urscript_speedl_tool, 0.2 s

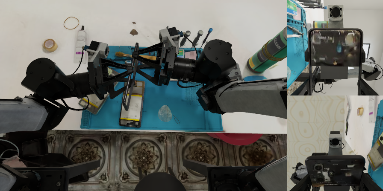R -15 423 218, -99 1 17, 1 100 -3, 74. L -38 423 177, 99 1 17, 1 -100 2, 74. Camera 587, 0 96 29, 100 0 0

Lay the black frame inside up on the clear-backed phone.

speedl(in_tool([-0.001, -0.002, 0.000, 0.01, -0.01, -0.01]), a=5) # right
rq_move(0) # right
speedl(in_tool([-0.001, 0.000, -0.003, 0.00, 0.03, 0.00]), a=5) # left
rq_move(88) # left
